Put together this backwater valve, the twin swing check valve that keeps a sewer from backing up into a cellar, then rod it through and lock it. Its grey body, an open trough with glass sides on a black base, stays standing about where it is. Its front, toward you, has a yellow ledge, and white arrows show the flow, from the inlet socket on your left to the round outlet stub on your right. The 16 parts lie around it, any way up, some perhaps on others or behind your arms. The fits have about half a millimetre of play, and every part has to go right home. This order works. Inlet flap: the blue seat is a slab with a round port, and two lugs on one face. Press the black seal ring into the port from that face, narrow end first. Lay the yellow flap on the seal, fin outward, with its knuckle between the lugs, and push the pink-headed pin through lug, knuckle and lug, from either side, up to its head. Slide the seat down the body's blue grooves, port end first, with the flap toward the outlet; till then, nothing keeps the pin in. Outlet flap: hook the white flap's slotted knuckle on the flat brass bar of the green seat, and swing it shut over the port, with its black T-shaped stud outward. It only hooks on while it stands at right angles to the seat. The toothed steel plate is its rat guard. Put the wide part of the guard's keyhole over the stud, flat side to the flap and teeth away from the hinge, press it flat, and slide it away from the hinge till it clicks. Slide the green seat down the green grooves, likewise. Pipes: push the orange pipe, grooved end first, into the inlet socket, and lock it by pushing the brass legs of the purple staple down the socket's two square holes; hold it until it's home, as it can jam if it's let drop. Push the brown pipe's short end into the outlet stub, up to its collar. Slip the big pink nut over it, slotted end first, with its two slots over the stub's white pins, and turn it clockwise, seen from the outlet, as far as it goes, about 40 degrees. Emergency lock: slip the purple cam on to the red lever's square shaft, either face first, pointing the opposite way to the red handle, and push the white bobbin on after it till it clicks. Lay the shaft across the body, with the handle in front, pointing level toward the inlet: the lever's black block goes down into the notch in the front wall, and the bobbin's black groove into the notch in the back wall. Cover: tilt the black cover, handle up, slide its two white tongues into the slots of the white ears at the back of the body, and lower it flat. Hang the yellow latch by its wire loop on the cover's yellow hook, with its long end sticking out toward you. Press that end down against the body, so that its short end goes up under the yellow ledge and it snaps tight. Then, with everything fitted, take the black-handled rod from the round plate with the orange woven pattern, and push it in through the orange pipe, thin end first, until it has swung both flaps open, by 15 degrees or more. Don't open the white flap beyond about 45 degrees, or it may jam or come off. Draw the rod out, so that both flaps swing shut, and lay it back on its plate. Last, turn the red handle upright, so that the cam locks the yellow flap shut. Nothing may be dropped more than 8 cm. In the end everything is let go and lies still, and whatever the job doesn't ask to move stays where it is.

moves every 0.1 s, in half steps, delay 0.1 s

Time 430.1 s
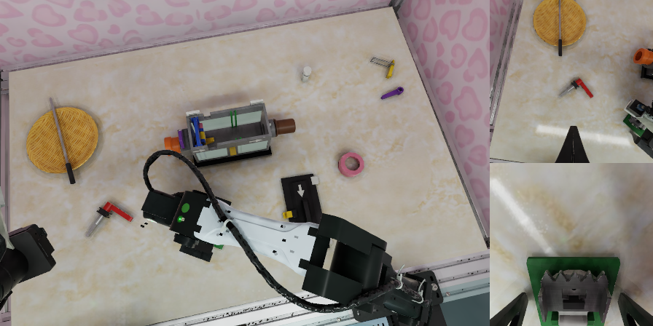C574 R484693264501600500533499594088 L419635262489585552594492533000

R496500501
R496500501
R496500501
R496500501
R496500501500500502470
R496500501500500502471
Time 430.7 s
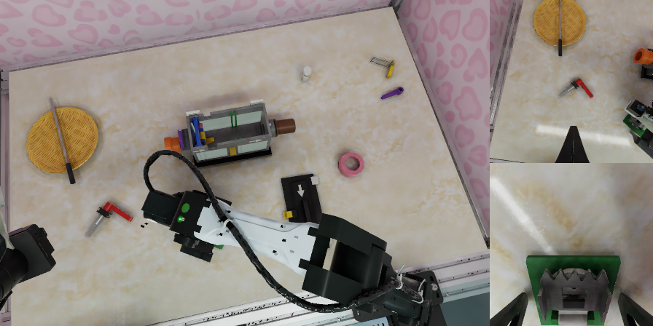C574 R484693264501600500533499594081 L419635262489585552594492533000

R498500500500500502485
R498500500500500502490
R498500502500500500490
R498500502500500500490
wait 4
R500482502 L500500500500500500521
R500464500 L500500500500500500521
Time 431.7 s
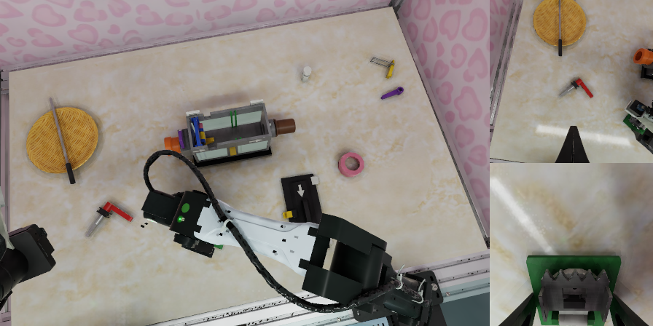C574 R484693264501600500533499594069 L419635262489585552594492533003

R505444497497508504490 L500500500500500500515
R514430492493518505490
R528428481487532506490
R532420469484540509490
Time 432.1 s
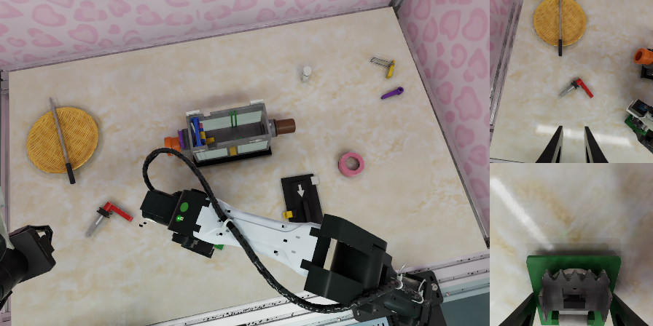C574 R484691264502600499537500593069 L419635262489585552594492533021

R537422464480548510490
R541434463478550510490
R540444463476552510490
R540448461476552510490
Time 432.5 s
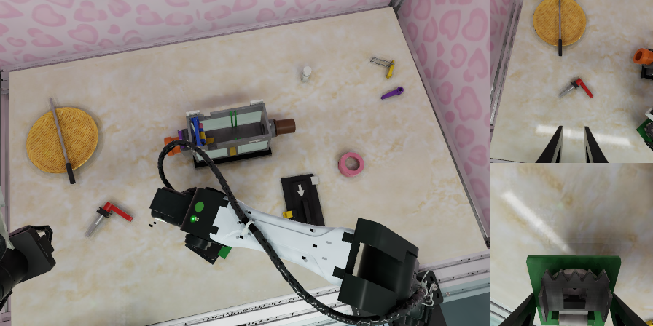C574 R490683259499600492556508583069 L419635262489585552594492533021

R532446461477552514490
R529446463477552514490
R525444464477552516490
R525446466477554516490
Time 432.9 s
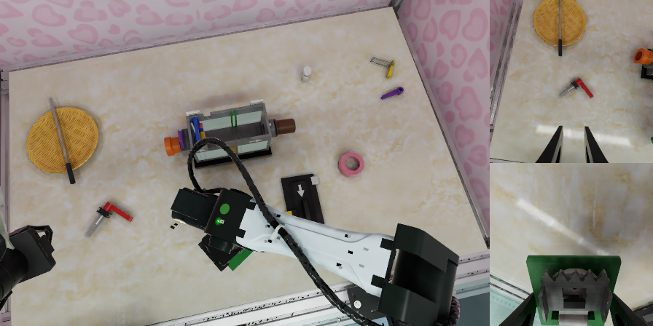C574 R497678254495598483574515565069 L419635262489585552594492533021

R526450470477554516490
R526452472477552516490
R522456480477552516490
R519458483477552516490
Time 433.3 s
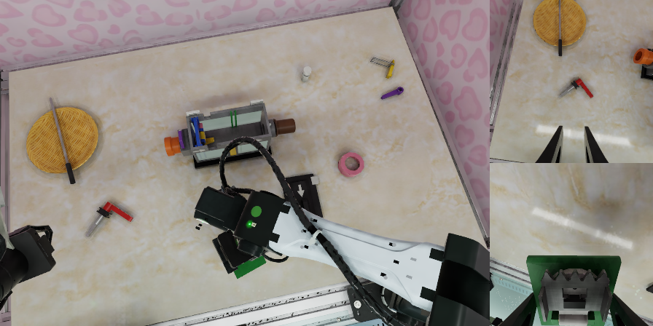C574 R503674250486596477588523542069 L419635262489585552594492533021

R518462491477552516490
R515464495477550516490
R512466500479544516490 L529500507505498497500
R507470503479538514490 L558500515511496494500
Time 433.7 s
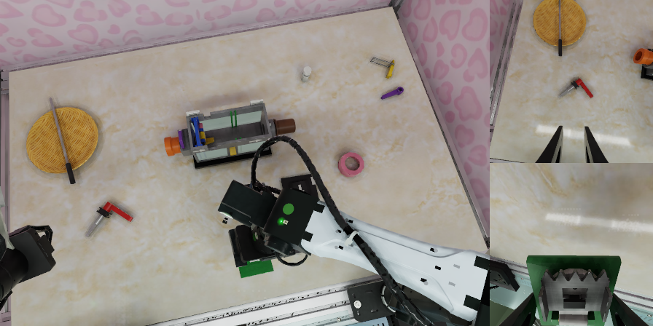C574 R508671249477593473595528516069 L419635262489585552594491534021

R507472505479534514490 L581500521518496491500
R502476502485522514490 L554506518514492492500
R504476503485520514490 L547512521512484492500
R503476507483522515490 L552514528514482492500
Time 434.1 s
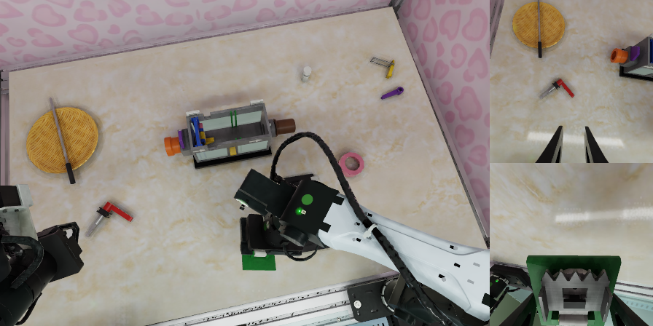C574 R510670251470591470595530497069 L431633263494581559594486530021

R506476513481526517490 L574516530518486491500
R507478520479528516490 L576510530520482490500
R504478523481526517490 L569504533523478488500
R503480525481526517490 L568504537525476488500
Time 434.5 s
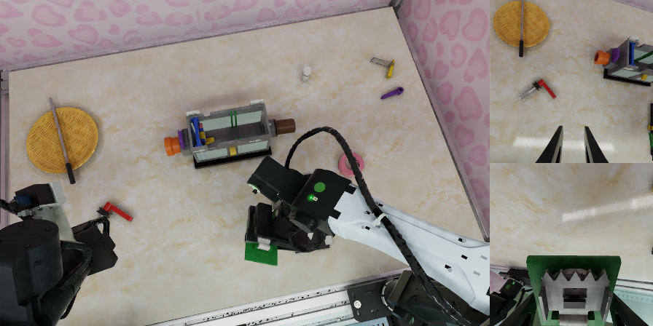C574 R512670255464588468593531481069 L445634266498577564594479529021

R503482527481526517490 L568508537523476488500
R503486529479526516490 L570510538523476488500
R502488533479526516490 L572508538525478488500
R502492535477524516490 L572506538525478488500
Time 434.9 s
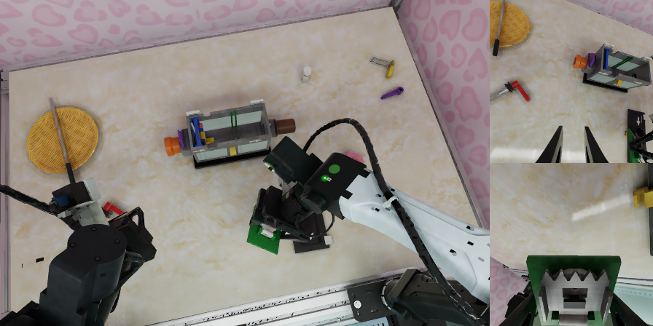C574 R514669262456584468587532464069 L459634270500571571591471530021

R502496535477524514490 L572506538525478488500
R502496535477524514490 L572504538527478489500
R499490538479526516490 L575500536527480489500
R497488540479526516490 L577496537528480489500
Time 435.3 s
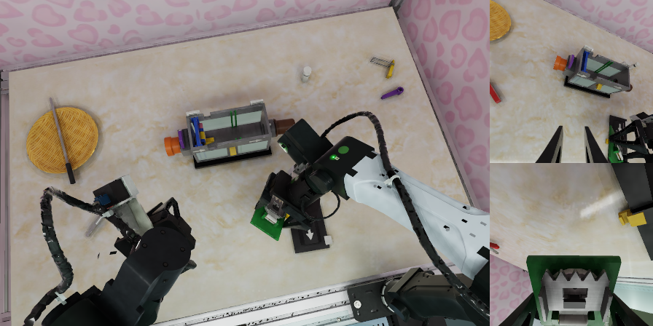C574 R516671269450580467580529448069 L472635274500564577588463531021

R496486542479526516490 L577494537529480487500
R494484546480526519490 L581486537529482485500
R493482548480526519490 L581478537532482483500
R493480550482526519490 L583474536532482483500
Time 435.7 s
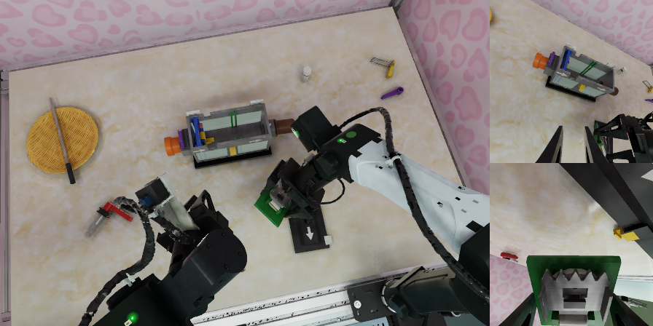C574 R518673276443576468571525434069 L486637277499557582585458531021

R493480550480526519490 L583480534532484483500
R495480548480526519490 L584486530531484485500
R495480548480526519490 L582488528529484485500
R496480546483526517490 L578504519529486485500
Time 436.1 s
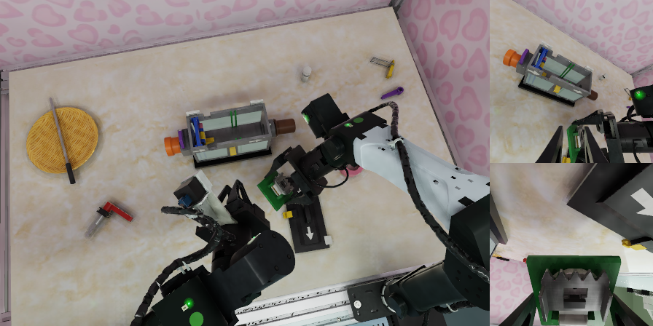C574 R520674284436571470559520422069 L500636282499547588581449529021

R494478544483524517490 L572520509529486485500
R493478539485522517490 L562532503527486487500
R491476527489514516490 L540554491520488491500
R487476514493508515490 L517570483513490494500
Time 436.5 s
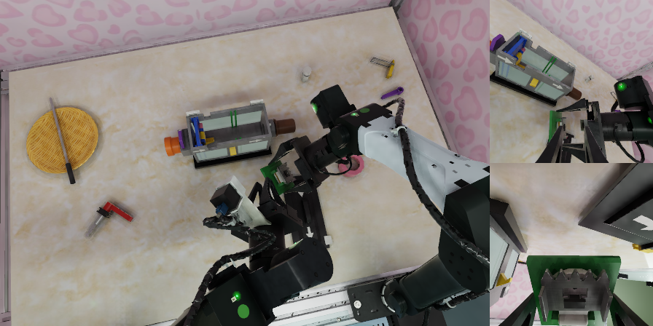C574 R521674291431568473548515414069 L513640283499538593577441525021

R487474506497502514490 L500578476509490498500
R487474504499502514490 L495562481506492499500
R487476504499500514490 L495558495506492501500
R487476502499500514490 L491554504506494501500
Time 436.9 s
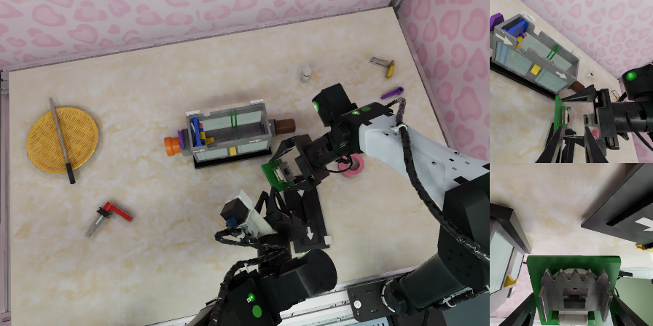C574 R521674292430567474546514412069 L515649281498535594575438525021

R489478502500500510490 L488556508504494503500
R493484503501500508490 L486556508503496507500
R495488503 L487542506503496507500
R498492502 L486534510501496506500
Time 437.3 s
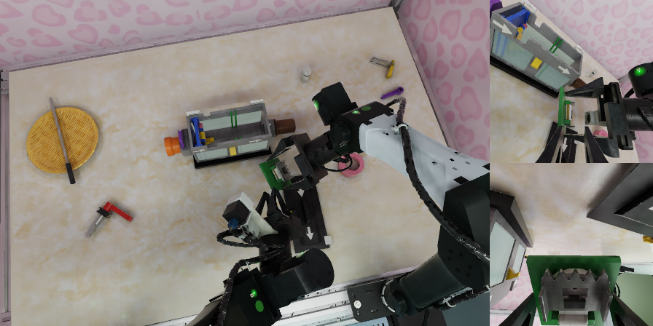C574 R520672292427563473545515412069 L516654282498534594573436524021

R500494500 L488530512501498508500
R500496500 L487530514500498510500
L489532514500498510500
L492532513498500510500
